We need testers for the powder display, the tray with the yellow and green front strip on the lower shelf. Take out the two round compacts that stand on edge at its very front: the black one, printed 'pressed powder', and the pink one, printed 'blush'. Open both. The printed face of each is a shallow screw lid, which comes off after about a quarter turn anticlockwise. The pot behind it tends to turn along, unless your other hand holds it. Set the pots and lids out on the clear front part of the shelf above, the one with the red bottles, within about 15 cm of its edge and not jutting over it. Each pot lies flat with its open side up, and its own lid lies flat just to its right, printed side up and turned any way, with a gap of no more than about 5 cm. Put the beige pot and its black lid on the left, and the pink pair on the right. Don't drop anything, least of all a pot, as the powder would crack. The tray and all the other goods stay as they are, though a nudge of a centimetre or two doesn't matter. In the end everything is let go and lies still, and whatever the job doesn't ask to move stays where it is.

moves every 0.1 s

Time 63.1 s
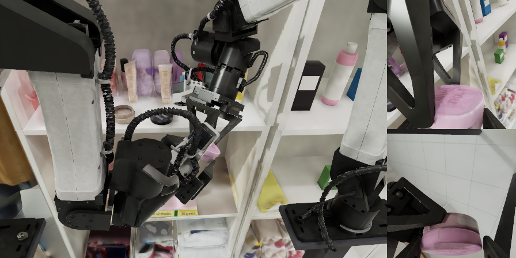C537 R508585351469582452557556559066 L508589351555514583574538445063

R497495501517475506500
R497495501517475506500
R497495501517475506500
R496495501518474507500
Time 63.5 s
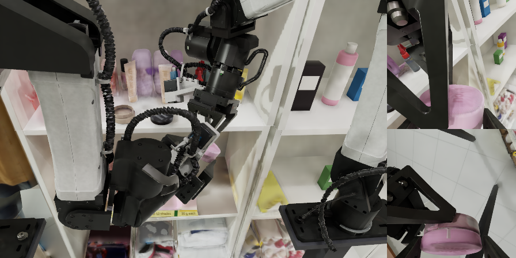C537 R508584351474587459539549578066 L509589350555514582574538444063

R497495501518474507500
R497496501517475507500
R498496501517475507500 L498502501
R499496501517475507500 L498503501
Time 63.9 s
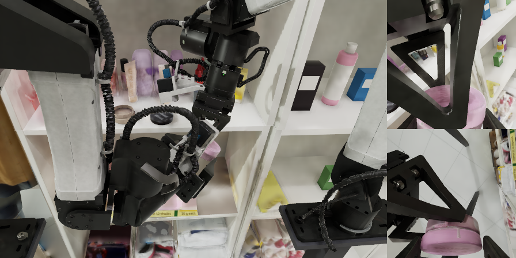C537 R509583350478592468513535593066 L509588350555513582575536444063

R500494501517476507500 L498504500
R502492502516478506500 L498504500
R501494502513481505500 L498504500
R498497501508487504500 L498504501
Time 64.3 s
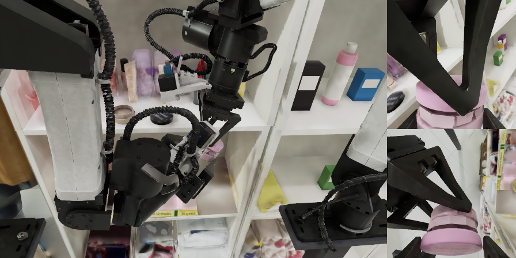C537 R510580350478595476494523597066 L509589350555513582574536444063

R497501501505492502500 L499502500
R497502501503495501500
R497502501503497500500
R497502501502497500500
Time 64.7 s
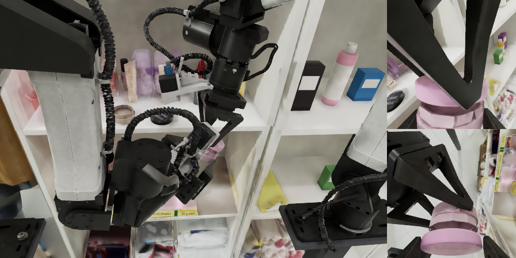C537 R510580350478595477489521597066 L509589350555514582574537444063

R497502501502498500500
R497501501
R497501501
R498501501
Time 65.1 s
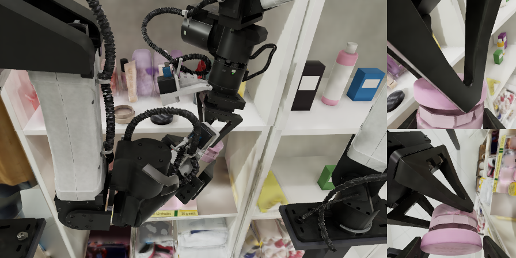C537 R510580350478595478487519597066 L509589350555514582574537444063

hold
hold
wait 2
R509492503
R518483505
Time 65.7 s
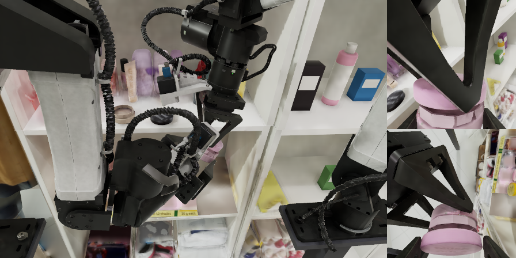C537 R510580350478595479486519597066 L508589350555514582574537444063

R532483505501499499500
R543484502501498499500
R548487497501496498500
R553496491500495496500
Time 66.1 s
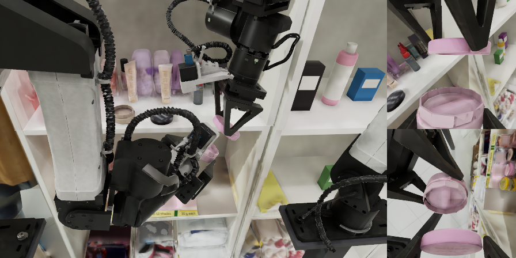C537 R520576354476596483486514598066 L508589350555514582574537444063

R556501488498494494500
R555502488498494494500
R555502489499493494500 L500498510497495498500
R554503490500491494500 L500497520494491496500
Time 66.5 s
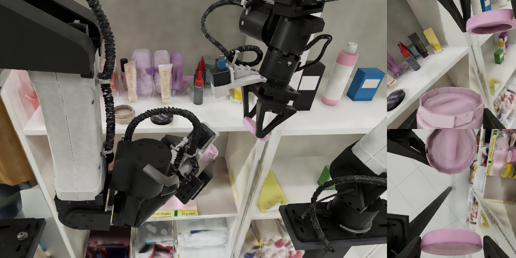C537 R535577354479597485484512598066 L508590351553515583575537445063

R551503490500490493500 L501496526492488495500
R544505495502486491500 L503491534490485493500
R537507499504482489500 L503488537488483491500
R530508503505479487500 L502490540486481491500
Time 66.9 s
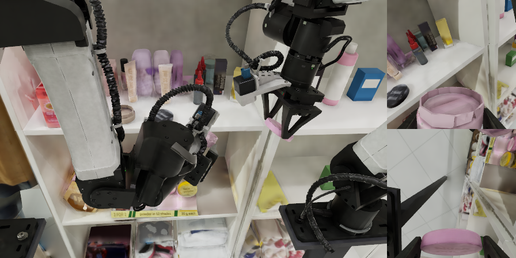C537 R546578357488599489473507596066 L509589362541520589585527454063

R526509506506479486500 L500493541485480492500
R524510510507480486500 L498496540485480494500
R522511514508481486500 L496497539484480494500
R521512517509481487500 L495496540484480494500
